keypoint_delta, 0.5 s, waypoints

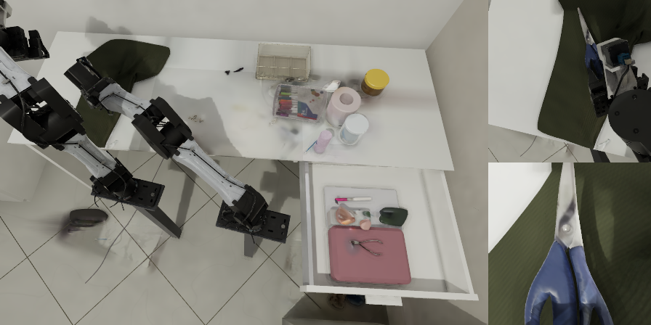R -491 824 640, -38 69 61, 86 2 51, 48. L -546 558 541, -7 90 43, 98 0 18, 95. Camera 877, 0 91 41, 100 0 0

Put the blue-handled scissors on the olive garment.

R500518498547508521473505476 L499500499502500501502500502
